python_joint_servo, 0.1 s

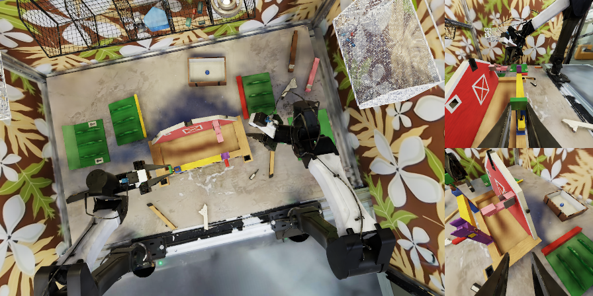R joints -3 85 53 -25 -49 -43, 342 -188 155, 38 74 -56, 85 -51 -10, 31. L joints -8 91 28 50 78 13, 269 99 179, 5 -100 -3, -100 -5 0, 23. Camera 248 -70 867, 8 -2 -100, -21 -98 0
right.servo_j([-0.053, 1.479, 0.928, -0.444, -0.855, -0.754])
right.gripper.move(0.031)
left.servo_j([-0.132, 1.593, 0.496, 0.880, 1.366, 0.222])
left.gripper.move(0.023)

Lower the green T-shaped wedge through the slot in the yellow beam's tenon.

left.servo_j([-0.144, 1.574, 0.475, 0.881, 1.354, 0.237])
left.gripper.move(0.000)
